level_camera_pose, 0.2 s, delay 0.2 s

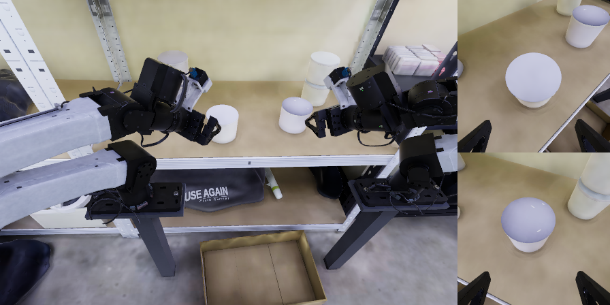R 266 393 513, -31 59 74, 91 -4 42, 95. L -54 392 483, 48 59 64, 80 0 -60, 95. Camera 970, 2 72 69, 100 -3 0
R566598378469559574591496542095 L486598371548559564580500440095

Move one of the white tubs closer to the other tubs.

R565598378467550580592500539095
